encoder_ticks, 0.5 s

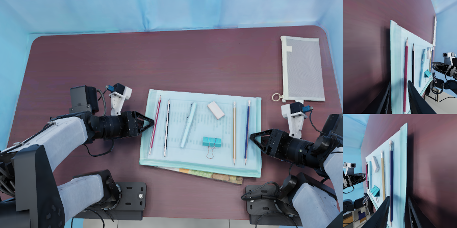R joints -30 60 11 -38 -49 -14, 156 -171 31, 41 64 -65, -7 -69 -72, 37. L joints 10 76 19 -21 48 2, 199 140 32, 27 -70 -66, -6 -70 71, 37. Camera -6 1 710, 33 9 -94, 3 -100 -9
1707,2734,2178,1614,1489,1888,37,2166,2911,2267,1804,2593,2070,37

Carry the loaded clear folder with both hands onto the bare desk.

1716,2727,2170,1642,1490,1914,37,2157,2914,2269,1824,2572,2045,36
